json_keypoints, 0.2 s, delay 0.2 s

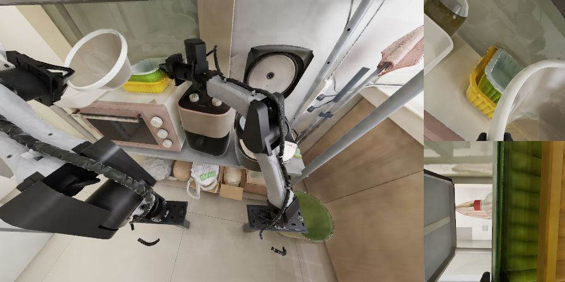R 459 239 386, 43 90 2, 1 2 -100, 9. L 251 418 438, 99 1 -15, 11 -71 70, 14. Camera -81 1 557, 64 5 -76, 5 -100 -3
{"right": {"points": [407.3, 130.4, 383.6, 458.7, 238.5, 400.3, 458.8, 239.0, 371.5]}, "left": {"points": [132.2, 417.4, 455.8, 252.8, 406.1, 450.2, 249.1, 430.1, 426.4]}}

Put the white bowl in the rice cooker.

{"right": {"points": [403.2, 132.2, 382.2, 455.5, 240.2, 399.7, 455.1, 240.4, 364.4]}, "left": {"points": [132.3, 417.4, 455.7, 252.1, 411.0, 445.2, 249.9, 425.1, 431.2]}}
